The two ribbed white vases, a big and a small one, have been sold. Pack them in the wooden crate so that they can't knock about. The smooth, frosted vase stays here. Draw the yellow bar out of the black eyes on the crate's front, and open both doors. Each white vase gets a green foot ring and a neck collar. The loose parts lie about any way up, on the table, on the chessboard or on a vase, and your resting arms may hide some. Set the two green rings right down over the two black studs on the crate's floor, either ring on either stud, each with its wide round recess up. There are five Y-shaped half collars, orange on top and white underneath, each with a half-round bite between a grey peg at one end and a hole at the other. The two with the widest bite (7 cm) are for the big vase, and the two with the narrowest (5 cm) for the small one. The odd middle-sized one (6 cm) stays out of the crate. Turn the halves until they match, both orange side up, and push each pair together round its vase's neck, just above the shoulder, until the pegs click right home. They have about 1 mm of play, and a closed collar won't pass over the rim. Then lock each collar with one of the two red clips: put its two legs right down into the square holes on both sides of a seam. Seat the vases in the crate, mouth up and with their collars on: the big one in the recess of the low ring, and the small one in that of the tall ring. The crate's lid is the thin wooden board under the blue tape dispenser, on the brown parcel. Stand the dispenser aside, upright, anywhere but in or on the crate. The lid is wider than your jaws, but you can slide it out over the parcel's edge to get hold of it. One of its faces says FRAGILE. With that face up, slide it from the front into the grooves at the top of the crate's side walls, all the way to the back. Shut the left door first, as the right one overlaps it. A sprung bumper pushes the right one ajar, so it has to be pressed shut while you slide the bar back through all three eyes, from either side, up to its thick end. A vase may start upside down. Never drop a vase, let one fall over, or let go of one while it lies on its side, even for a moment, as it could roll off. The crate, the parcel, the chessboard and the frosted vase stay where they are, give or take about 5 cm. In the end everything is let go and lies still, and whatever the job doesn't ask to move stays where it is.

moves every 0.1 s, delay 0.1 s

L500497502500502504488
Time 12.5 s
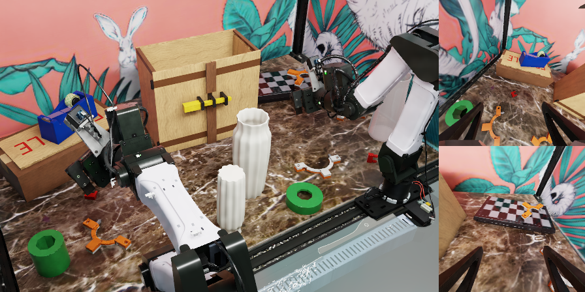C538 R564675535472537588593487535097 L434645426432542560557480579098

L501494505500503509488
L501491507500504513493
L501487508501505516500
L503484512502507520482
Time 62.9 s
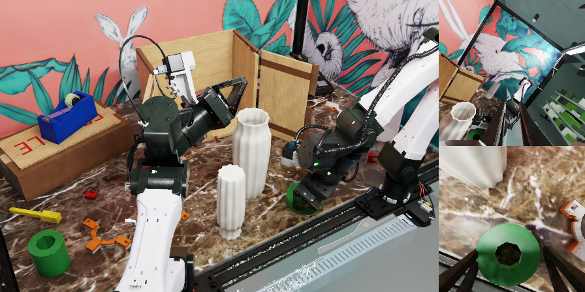C538 R553694446468592525557498582096 L510602426568472568544441432023

R496502497
R497501497
R496501498
R497500498
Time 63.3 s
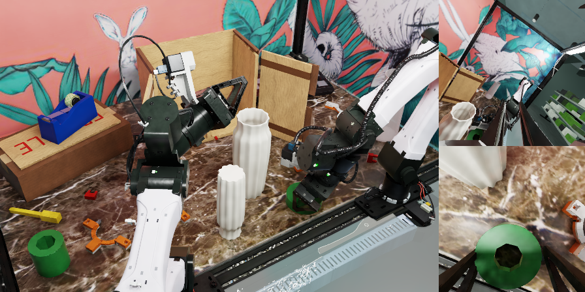C538 R553695446468592525557498582096 L510602426568472568544441432023

R497500498
R497500498
R497500498
R497500498
R497500498
R497500498
R497499498
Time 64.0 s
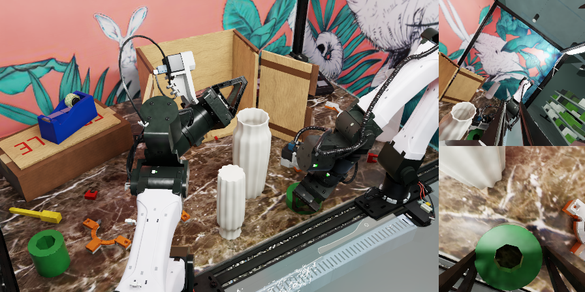C538 R553695446469592525558498581096 L510602426568472568544441432023

R498499499
R498499499
R498499499
R498499499
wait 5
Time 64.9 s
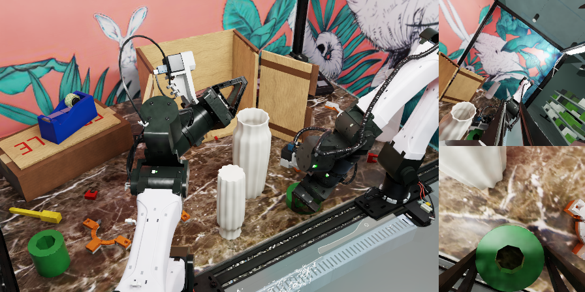C538 R552695446468592524559499581096 L510602426568473568544441432023

hold
R501499500500500499479
R503500501500500498479
R504491502501500498488
R505483502501500498489
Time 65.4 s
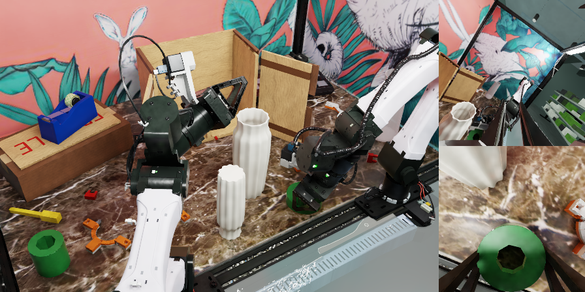C538 R552695445468592524559499581088 L510602426568473568544441432023

R502471501500500499489
R500464501500500501490
R499465500500500502490
R500470501500500502490
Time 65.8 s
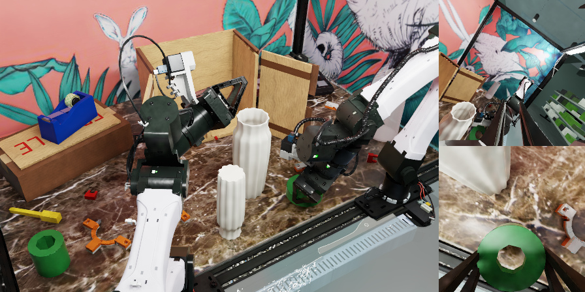C538 R551687445467592524558500581088 L510602426568473568544441432023

R503485502
R505496503501500499490
R505504503501500498490
R504505503
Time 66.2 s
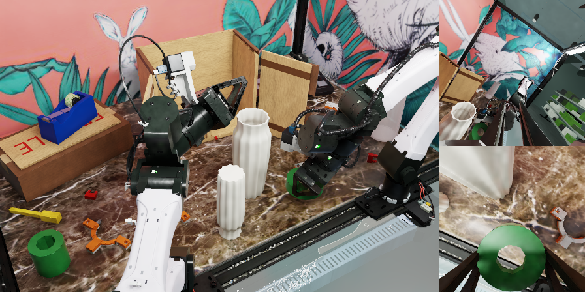C538 R551683445466591523558501581088 L510602426568473568544441432023

R504504503
R504504503
R503504503
R504504503
R503504503
R503504503
R503504503
R503504503
R503504503
R503503503
R502502502
hold
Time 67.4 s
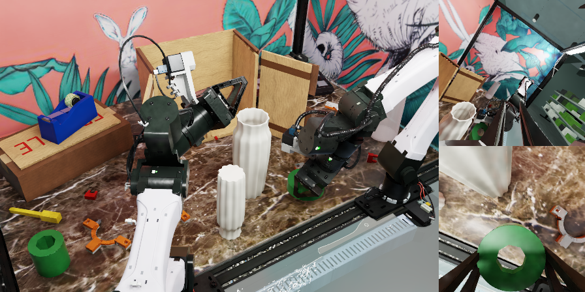C538 R552684445468592523558500581088 L510602426568473568544441432023

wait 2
R503495500495503504490
R506490498490505507490
R508479498485506511490
R508472498483506514490
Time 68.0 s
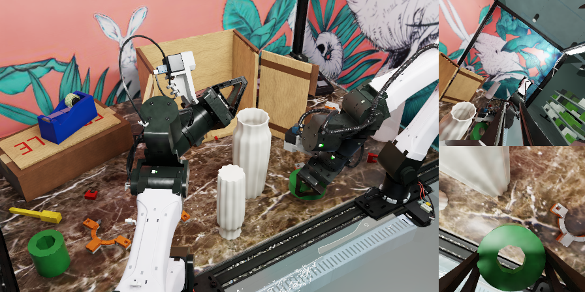C538 R553681445462591518560509580088 L510602426568473568544441432023

R505470499485504512490
R503472498487502510490
R499473497489501508490
R495468496490499510490
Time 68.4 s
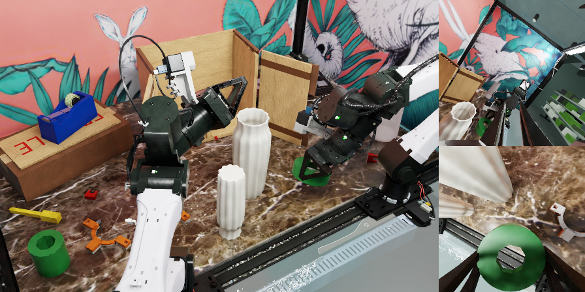C538 R554674445452587509562526574088 L510602426568473568544441432023

R492463496490499512490
R491461498490500514490
R492462498490500513490
R493463498490500513490
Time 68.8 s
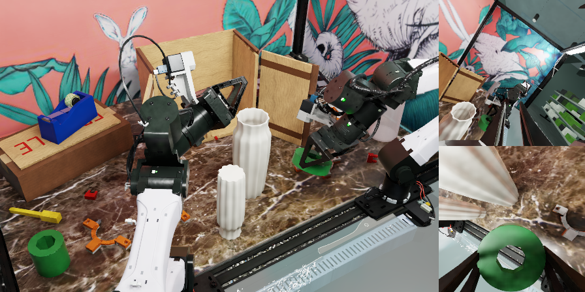C538 R553666446444583502560539570088 L510602426568473568544441432023

R492461499490500513490
R490458499490500514490
R489457499490500515490
R488455499490500516490
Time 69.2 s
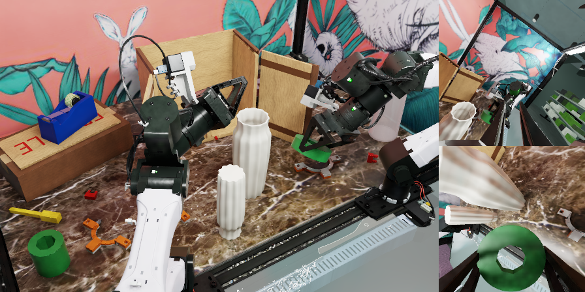C538 R552657447435576498558551563088 L510602426568473568544441432023

R488454499489501516490
R486451500489502517490
R485448500488502519490
R485447501488503519490
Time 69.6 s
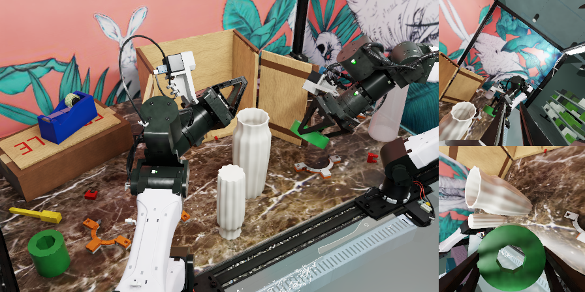C538 R550649449428569494555562556088 L510602426568473568544441432023

R483443503487503520490
R480438505486504521490
R481443504487503520490
R481442503487502520490
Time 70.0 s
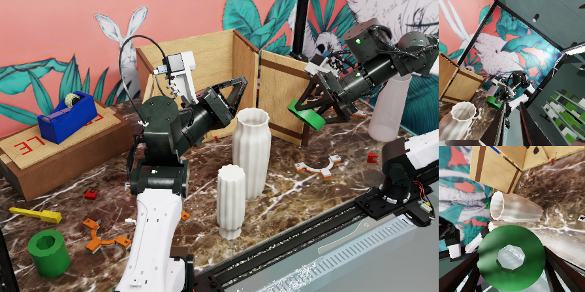C538 R546636452418557492549576542088 L510602426568473568544441432023

R483440503487502521490
R485441503489502521490
R485437504488503523490
R485436504488503524490
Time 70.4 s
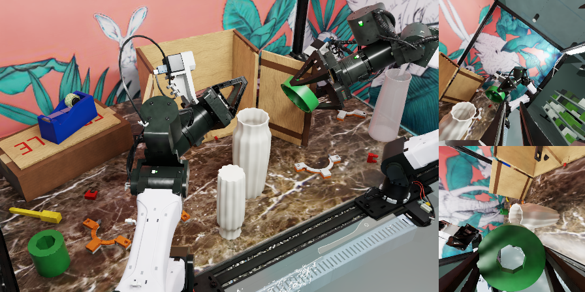C538 R542627454412547491542585531088 L510602426568473568544441432023

R486441504489503522490
R486440505489503523490
R486440505487504525490
R486440508485506527490 L502490508503497500500
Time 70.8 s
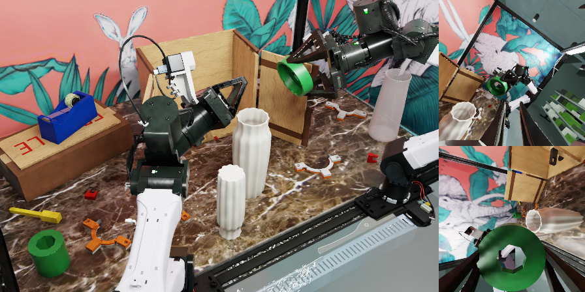C538 R539616457406533491531594517088 L510602426568473568544441432023

R487441508485508528490 L504481516506493501500
R491450507487507526490 L509478520507494501500
R495456505489506523490 L511474517508494501500
R498458503491505522490 L511475514508495500500
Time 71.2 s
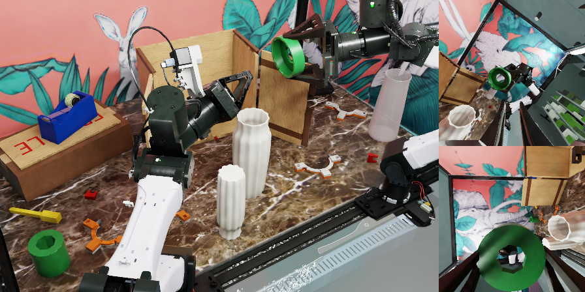C538 R534607460401514496514599500088 L513601431568475569545441433023

R500459502492504521490 L511475512508496499500
R501464502493504520490 L513477514507497498500
R501469502493503519490 L513480514505497498500
R501473501494502517490 L512480512505498498500
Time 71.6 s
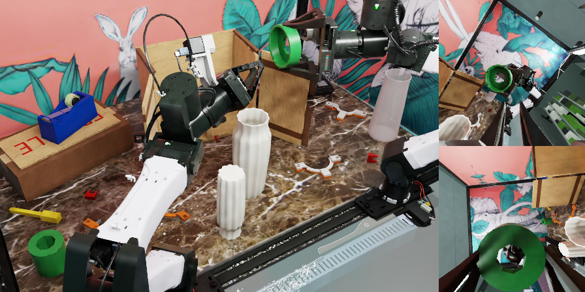C538 R533602461400500500500599489088 L520600438568475569545440434023

R502475500495502515490 L509480508505498498500
R503474499496502514490 L506478505506498498500
R503475499498501513490 L505479502506499498500
R503480498498501512490 L504481500506499498500
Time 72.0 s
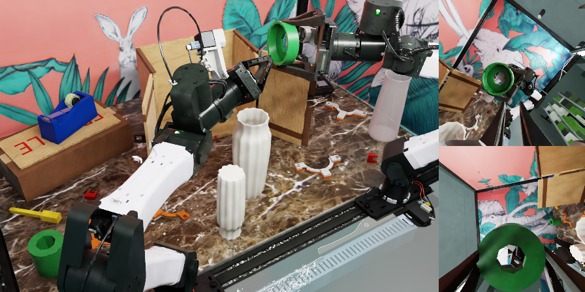C538 R532601461400495502495599484088 L523599441568477569545439435023

R503484497499500511490 L505483499506499498500
R502487496498499510490 L506485499505500498500
R503486495499499510490 L506485500505500498500
R503484495499499509490 L504484499505500498500
